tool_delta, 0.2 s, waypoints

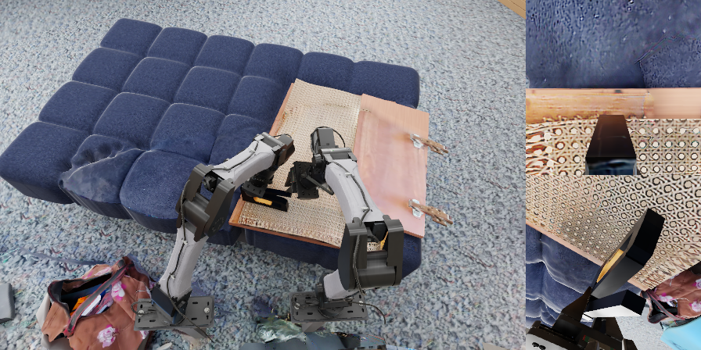R 89 804 463, -45 87 21, 10 28 -96, 15. L -26 887 501, -29 96 8, 33 2 94, 22. Camera 963, 1 85 53, 100 -1 0

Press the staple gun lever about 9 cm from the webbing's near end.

R503502504498500501501 L496499508500500500478
